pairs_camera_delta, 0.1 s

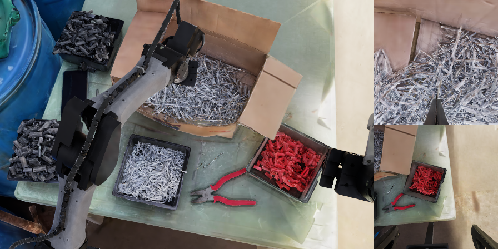R 290 80 596, 11 -6 99, 97 23 -10, 93. L -19 -138 943, 6 -6 100, 99 16 -5, 2. Camera 896, 0 -39 -92

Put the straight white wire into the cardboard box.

R: position x=+0 y=+0 z=+0 rotation rx=+0.0 ry=-0.1 rz=+0.0 grip=+1 | L: position x=+4 y=+0 z=-10 rotation rx=+0.4 ry=+0.8 rz=+0.9 grip=-2
